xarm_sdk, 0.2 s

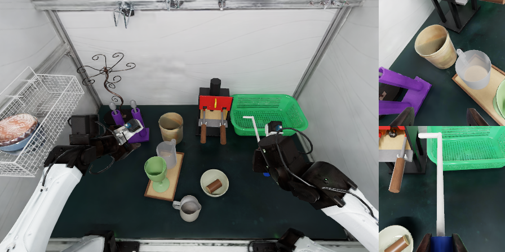R 251 -218 272, 78 -4 -63, -5 -100 0, 22. L 317 225 255, 65 -46 -60, -74 -55 -38, 55. Camera -78 14 792, 65 1 -76, 1 -100 -1
right.set_servo_cartesian([251.3, -217.8, 272.0, 179.6, -51.0, -2.7])
right.set_gripper_position(198)
left.set_servo_cartesian([316.9, 225.5, 255.0, -148.0, -44.8, -77.0])
left.set_gripper_position(498)

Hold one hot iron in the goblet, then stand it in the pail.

right.set_servo_cartesian([247.4, -262.9, 262.2, 179.4, -47.3, -0.1])
right.set_gripper_position(0)
left.set_servo_cartesian([346.4, 181.9, 261.5, -127.5, -37.8, -107.8])
left.set_gripper_position(493)
